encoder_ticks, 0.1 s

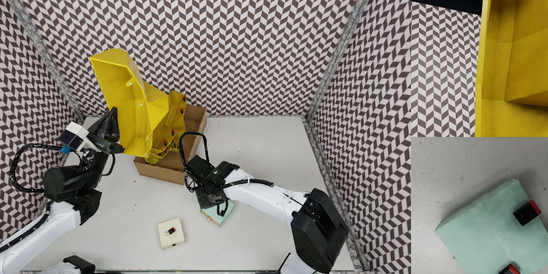R joints 48 92 68 -53 10 28, 242 -75 113, 27 5 -96, 32 -95 4, 13. L joints -22 62 37 67 7 2, 296 167 471, 65 -39 66, -44 -89 -9, 3. Camera -117 -60 870, 64 1 -77, 0 -100 0
2592,3095,2826,1447,2158,2363,13,1794,2753,2474,2805,2129,2067,3

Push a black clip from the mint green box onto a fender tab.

2658,3025,2803,1504,2288,2291,0,1794,2753,2474,2805,2129,2067,0
